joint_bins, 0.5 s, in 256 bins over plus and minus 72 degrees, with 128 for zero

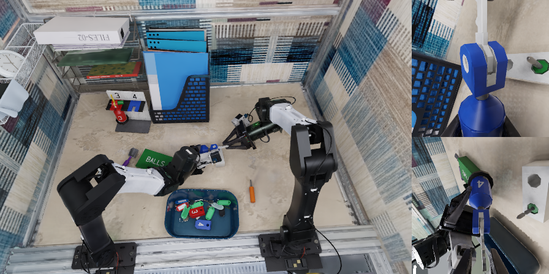R joints 6 111 81 -65 -63 8, 326 -124 133, -14 88 -46, -19 -48 -85, 22. L joints -52 103 45 28 -21 47, 334 -23 79, 77 -43 -47, -61 -29 -73, 40. Camera -148 -19 889, 56 -3 -83, -6 -100 0

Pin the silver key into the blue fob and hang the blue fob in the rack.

125 128 130 121 128 122 61 128 128 128 128 128 128 0
